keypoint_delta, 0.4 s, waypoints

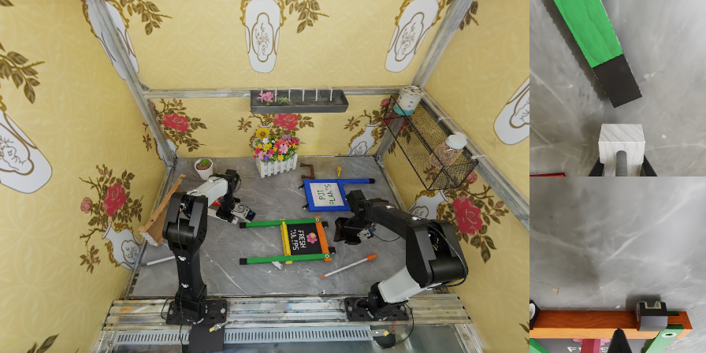R 278 843 382, -33 94 -3, 8 0 -100, 0. L -159 846 486, 0 100 -3, -36 -3 -93, 24. Camera 889, -1 76 65, 100 1 0

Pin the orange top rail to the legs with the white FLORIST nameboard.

R500500500500499501500500501 L497484502510502531492499485
